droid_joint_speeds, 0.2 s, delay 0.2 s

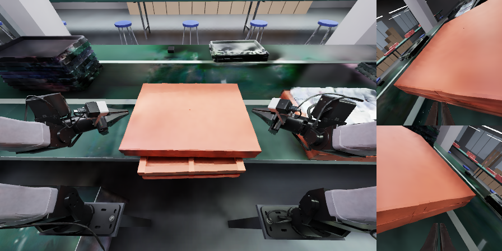R joints -17 85 21 38 -65 -56, 322 -240 117, 62 76 -18, 72 -47 51, 4. L joints 16 84 22 34 73 58, 301 234 127, 51 -85 -15, -77 -38 -52, 5. Camera -15 2 463, 61 1 -79, 1 -100 -1

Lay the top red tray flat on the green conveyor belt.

[0.05, -0.20, -0.02, -0.27, 0.07, 0.62, 1.00, -0.03, -0.19, -0.01, -0.33, -0.03, -0.59, 1.00]
